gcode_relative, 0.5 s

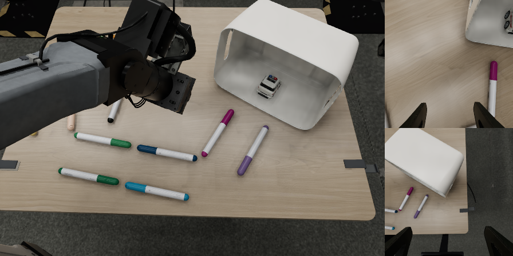R 278 -277 314, 47 1 -88, -2 -100 -2, 92. L 354 44 105, 42 -24 -87, -42 -91 5, 58. Camera 45 -12 567, 44 3 -90, 3 -100 -2

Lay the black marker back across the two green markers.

T2 G91 G1 X28.3 Y125.8 Z-20.9 A17.3 B21.7 C16.2 S52.0
